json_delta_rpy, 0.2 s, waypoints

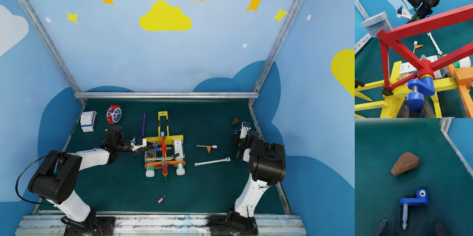R 447 -437 25, 85 -13 -51, -15 -99 1, 54. L 322 59 126, 16 -95 -26, -94 -7 -33, 15. Camera -99 -61 871, 63 -1 -78, -1 -100 0

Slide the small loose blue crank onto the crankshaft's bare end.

{"right": {"position": {"x": 1.2, "y": -1.0, "z": 2.8}, "rotation": {"roll": -0.2, "pitch": -0.7, "yaw": -0.4}, "grip": 0.61}, "left": {"position": {"x": 1.2, "y": 2.0, "z": 0.4}, "rotation": {"roll": 0.0, "pitch": -0.1, "yaw": 0.2}, "grip": 0.00}}
